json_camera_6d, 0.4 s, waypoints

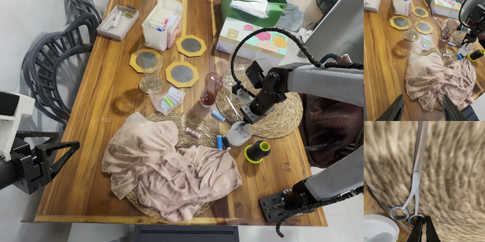R 240 -2 676, -9 46 89, 85 -44 31, 8. L -225 40 346, 41 -31 86, 90 27 -34, 54. Camera 596, 9 -45 -89
{"right": {"position": [0.240, -0.002, 0.676], "rotation": [-0.527, -0.776, 0.347, 0.846, -0.437, 0.307], "gripper": 0.008}, "left": {"position": [-0.225, 0.040, 0.346], "rotation": [0.128, -0.913, -0.388, 0.902, 0.270, -0.337], "gripper": 0.054}}

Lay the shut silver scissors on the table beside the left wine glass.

{"right": {"position": [0.242, -0.020, 0.639], "rotation": [-0.532, -0.821, 0.204, 0.833, -0.465, 0.301], "gripper": 0.000}, "left": {"position": [-0.201, 0.042, 0.353], "rotation": [0.163, -0.859, -0.486, 0.828, 0.387, -0.406], "gripper": 0.046}}
